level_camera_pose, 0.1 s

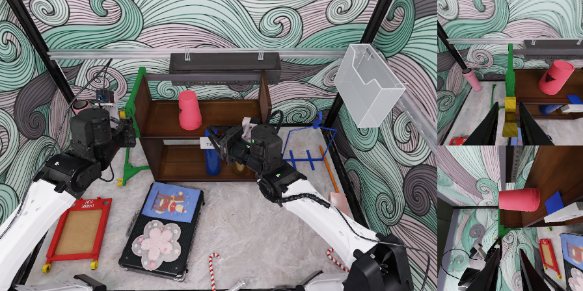R -23 513 486, -73 10 67, 8 100 -6, 32. L -264 479 502, -1 32 95, 100 1 1, 33. Camera 880, -1 76 65, 100 1 0
R494628371427510567508600494032 L434620375499532595600501501033

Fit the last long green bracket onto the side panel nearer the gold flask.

L434620370499534594600500501033
